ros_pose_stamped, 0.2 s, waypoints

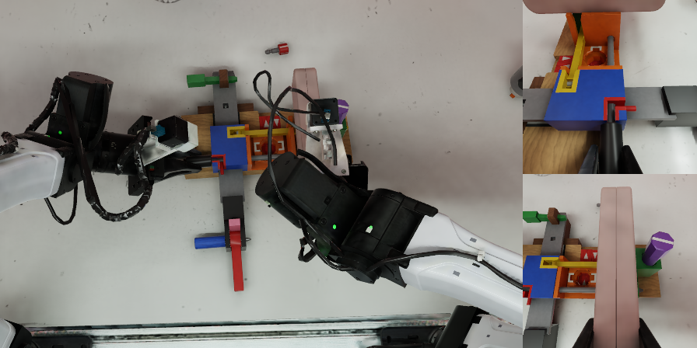R 245 -105 138, 69 3 -73, 6 -100 2, 31. L 277 64 53, 5 -86 -50, -100 -6 0, 17. Camera 0 0 854, 31 -5 -95, -3 -100 4
right_pose: {position: {x: 0.2449, y: -0.1050, z: 0.1375}, orientation: {x: -0.929, y: -0.033, z: -0.369, w: 0.002}}
right_gripper: {position: 0.0309}
left_pose: {position: {x: 0.2774, y: 0.0639, z: 0.0528}, orientation: {x: 0.629, y: -0.595, z: 0.365, w: 0.342}}
left_gripper: {position: 0.0167}

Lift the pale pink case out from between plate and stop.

right_pose: {position: {x: 0.2475, y: -0.1051, z: 0.1521}, orientation: {x: -0.925, y: -0.027, z: -0.379, w: 0.006}}
right_gripper: {position: 0.0000}
left_pose: {position: {x: 0.2771, y: 0.0639, z: 0.0527}, orientation: {x: 0.629, y: -0.595, z: 0.364, w: 0.343}}
left_gripper: {position: 0.0000}
